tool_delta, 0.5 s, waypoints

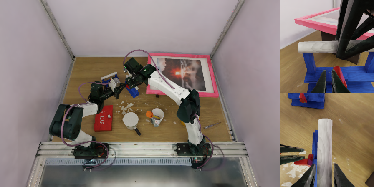R -49 760 532, -29 86 41, 82 1 57, 16. L -96 780 525, 81 13 58, 58 2 -82, 0. Camera 950, 0 86 51, 100 0 0

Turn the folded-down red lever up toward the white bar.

R500500500500500500484 L500510500499499498500
